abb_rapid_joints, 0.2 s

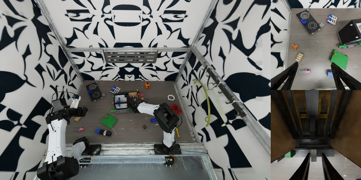R joints 44 107 65 -27 17 34, 327 -57 43, 45 3 -89, 11 -99 2, 29. L joints 24 53 54 -56 17 24, 239 353 210, 62 -5 -78, -10 -100 -1, 89. Camera -129 -46 891, 63 -2 -77, -1 -100 1
T_ROB_R: MoveAbsJ [43.8,106.6,65.0,-26.6,16.6,33.9], vmax, fine, tool0;
T_ROB_R: g_MoveTo 29.3;
T_ROB_L: MoveAbsJ [23.9,52.9,53.7,-55.8,17.3,23.9], vmax, fine, tool0;
T_ROB_L: g_MoveTo 89.4;

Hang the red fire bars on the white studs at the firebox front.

T_ROB_R: MoveAbsJ [46.1,98.8,65.7,-39.5,18.4,37.5], vmax, fine, tool0;
T_ROB_R: g_MoveTo 29.6;
T_ROB_L: g_MoveTo 89.9;
